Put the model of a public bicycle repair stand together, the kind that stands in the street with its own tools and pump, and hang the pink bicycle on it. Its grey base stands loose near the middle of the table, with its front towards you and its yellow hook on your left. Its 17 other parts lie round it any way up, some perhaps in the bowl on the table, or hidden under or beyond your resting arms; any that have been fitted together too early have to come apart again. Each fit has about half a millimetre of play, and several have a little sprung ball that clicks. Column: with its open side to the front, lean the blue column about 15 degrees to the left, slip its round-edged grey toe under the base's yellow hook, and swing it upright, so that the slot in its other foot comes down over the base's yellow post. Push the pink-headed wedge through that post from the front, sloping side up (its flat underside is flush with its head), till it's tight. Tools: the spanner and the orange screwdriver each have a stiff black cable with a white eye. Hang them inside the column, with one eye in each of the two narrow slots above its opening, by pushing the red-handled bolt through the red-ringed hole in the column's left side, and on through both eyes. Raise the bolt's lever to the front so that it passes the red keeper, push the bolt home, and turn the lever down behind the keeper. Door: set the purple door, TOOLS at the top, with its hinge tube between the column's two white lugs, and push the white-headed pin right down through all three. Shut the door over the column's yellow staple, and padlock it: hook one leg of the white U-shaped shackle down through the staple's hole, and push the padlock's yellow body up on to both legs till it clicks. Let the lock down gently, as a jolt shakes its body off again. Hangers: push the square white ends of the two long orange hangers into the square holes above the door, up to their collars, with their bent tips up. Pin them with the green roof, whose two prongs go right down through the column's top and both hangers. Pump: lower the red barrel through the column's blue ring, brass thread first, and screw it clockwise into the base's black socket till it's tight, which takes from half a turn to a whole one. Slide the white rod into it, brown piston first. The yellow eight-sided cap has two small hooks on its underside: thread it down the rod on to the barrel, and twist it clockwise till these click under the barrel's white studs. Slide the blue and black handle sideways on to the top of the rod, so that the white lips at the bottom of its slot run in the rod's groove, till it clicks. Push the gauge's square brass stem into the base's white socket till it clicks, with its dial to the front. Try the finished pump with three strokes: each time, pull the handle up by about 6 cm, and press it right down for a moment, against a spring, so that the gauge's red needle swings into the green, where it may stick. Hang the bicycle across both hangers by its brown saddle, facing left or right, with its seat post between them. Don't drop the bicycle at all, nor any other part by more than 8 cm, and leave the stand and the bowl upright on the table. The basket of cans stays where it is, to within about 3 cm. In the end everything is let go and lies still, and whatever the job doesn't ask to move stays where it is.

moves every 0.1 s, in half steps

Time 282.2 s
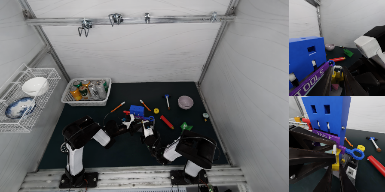C550 R498697355469525592595497532014 L497684355593490535536500407024

R493462507508502515500 L499540496487500512500
R493464507508502515500 L499540496487500512500
R493466507508502515500 L499540496486500512500
R495478505505500509500 L500524498493500507500
R496490503503500506500 L500508498498500502500
R496500499502498502500 L500504500500500502500
R495510497500498500500 L500500500502500500500
R495510497
R495510497
R498510498
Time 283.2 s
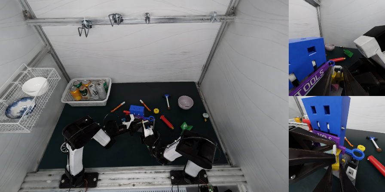C550 R498697355469525592595498532014 L497684355593490536536500407024

R498510498
R498510498
R498510498
R498508498
R500508498
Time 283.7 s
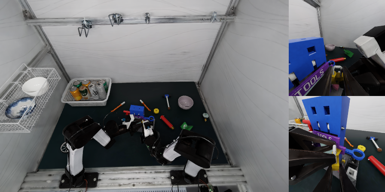C550 R498697355469524592595499532014 L497684355593490536536501407024

R499508496
R499510496
R499508496 L500496500
R499508496 L500492500502500500500
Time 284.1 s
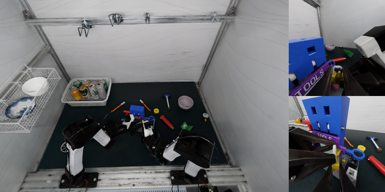C550 R498697355470524592595499531014 L497684355593490536536501407024

R499508496 L500492500502500500514
R499508496 L500492500502500500509
R499508496 L500490500
R499508496 L500480500505500495500
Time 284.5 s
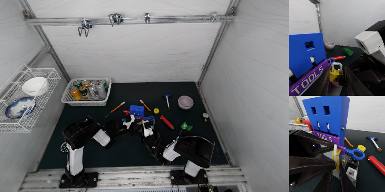C550 R498697355470524592595499531014 L497686355593493536536500407033

R499508496 L500476500507500495500
R499508496 L500478500507500495500
R500508498 L500478500507500495500
R500508498 L494476497507500493500
R499508496 L485474492505502493500
R501508496 L468472488503502495500
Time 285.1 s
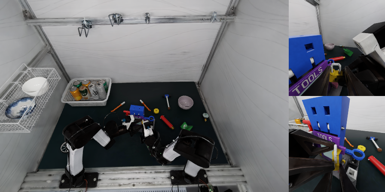C550 R497697355470524592595499531014 L496685354593492535535501406033

R502508498 L455470484
R502508498 L456466490503498495500
R502508498 L465470493503498495500
R502508498 L481480495
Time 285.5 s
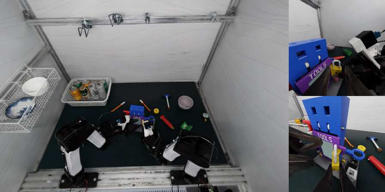C550 R497697355470524592595499531014 L490682352593491535536502407033

R502506498 L490486497
R502508498 L494488501
R502508498 L494488501
R502506498 L494488503
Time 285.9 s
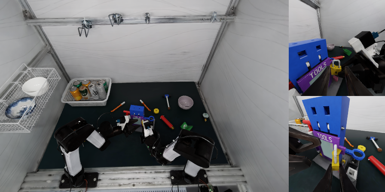C550 R497697355469523592595500532014 L490682351593490535535502406033

R502506498 L494488503
R502506498 L494490503
R502506498 L496492501
R502506500
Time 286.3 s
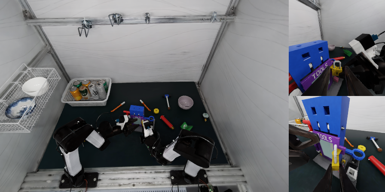C550 R497697355469524592595500532014 L489681352593489535536502407033

R502506500
R502506500
R504506499
R502506500
R502506500
R502506500
R502506500
R502506500
R502506500
R502506500
R502504500
R502504500
R502504500
R502506500
R502504500
R502504500
R502504502
R505502503500502502500
R503510504
R502516502498500502500
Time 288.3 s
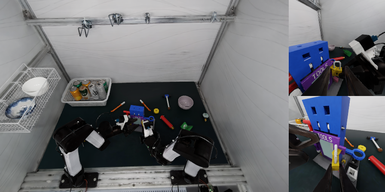C550 R497697355469523592595500532014 L489681352593489535536502407033

R502522502498500500500
R504526499496500499500
R504524499
R504522499
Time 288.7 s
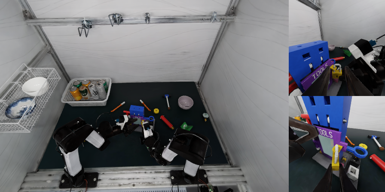C550 R497700355469525592595499533014 L489681352593489535536502407033

R506516499
R506512499
R506512499
R506512499
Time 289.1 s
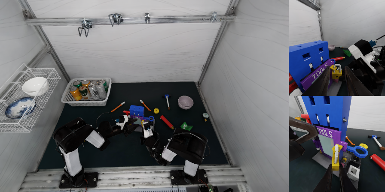C550 R497700355468524592595500533014 L489681352593489535536502407033

R506512499
R506512499
R506512499
R506510501
R504504501
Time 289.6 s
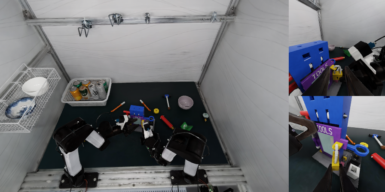C550 R497702354468525591594500533014 L489681352593489535536502407033

R502502502
hold
hold
hold
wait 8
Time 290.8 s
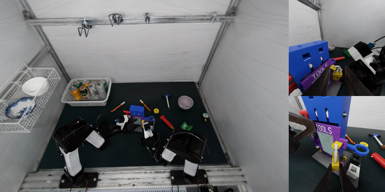C550 R497702355468525591594500533014 L489681352593489535536502407033

hold
hold
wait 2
R500500502500500498516
R500500500500500498516
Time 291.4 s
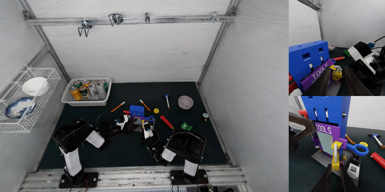C550 R497702355469526591595499533024 L489681352593489535536502407033

R505502491500502498511
R512504482498504498500
R513498466
R515490449500498500500
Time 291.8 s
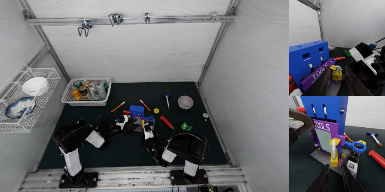C550 R499703352470527592595498531030 L489681352593489535536502407033

R512482452
R511482462503496504500
R507490479
R508498487
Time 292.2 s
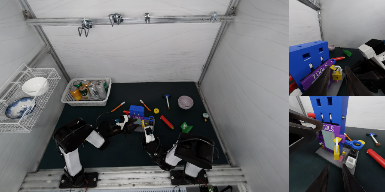C550 R500700347468525592595499533030 L489681352593489535536502407033

R505500491
R503500492
R503498492
R503500492
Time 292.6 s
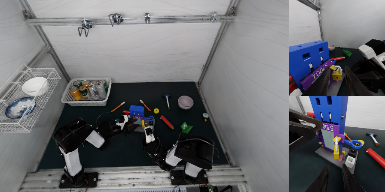C550 R500700347469525592595499533030 L489681352593489535536502407033

R503498492
R501498496
hold
hold
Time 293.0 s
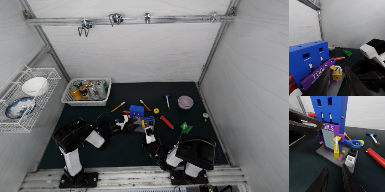C550 R500700346468525591594499533030 L489681352593489535536502407033

hold
R510524497490500487520 L495518507495488507500
R522548495480498472520 L491536511490478514500
R530550496471496468510 L486554502485468520500
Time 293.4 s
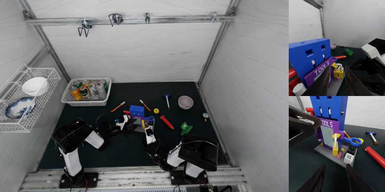C550 R501702346469529591594497533049 L488682352592491539539501408033

R532546496465494466500 L483564492483464525500
R533526502460494471500 L489574477479468527500
R531512504456492472500 L491580475478470527500
R534500511450488475500 L499584478475474526500
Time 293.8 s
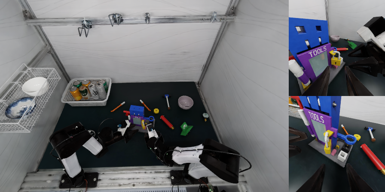C550 R507701348473546585594492534049 L487692347585508552552497415033

R538498513444486473500 L503588481473478524500
R546492524442484472500 L514576484474482520500
R547484532440482474500 L520572481474486518500
R557486545438484472500 L528558480478492513500
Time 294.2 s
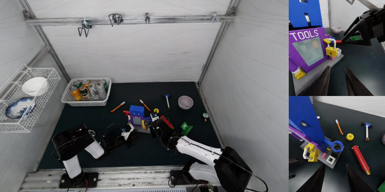C550 R516693358479565573594493534049 L489701343581520555557493418033

R562492552436484472500 L534542481481494509500
R565516544427480470500 L533526487487496506500
R565532531421478470500 L527520488490498503500
R556540512417474469500 L515520494492498503500
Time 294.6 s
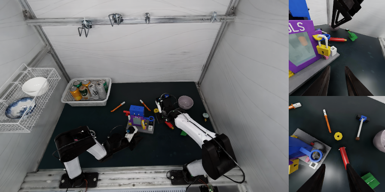C550 R528691372490586550593490536049 L494702341581523554558490419033

R548544497413472470500 L510520499495498505500
R542544482411470468500 L508518499495498505500
R541544474411472468500 L508518499495498505500
R535546475415474469500 L508516497
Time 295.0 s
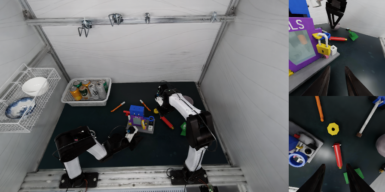C550 R533697377502599515587491549049 L494703341580525555558489420033

R532548480421476470500 L508514497
R526550482434480475500 L506512499
R524552485447484479500 L502512500
R525544474458488486500 L500506500
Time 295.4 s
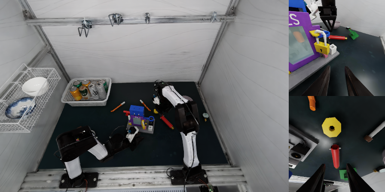C550 R534705380513599491581495558049 L495705341579527555559489420033

R523536475468492490500
R520524471475496493500
R517516475479498497500
R515512478484498498500
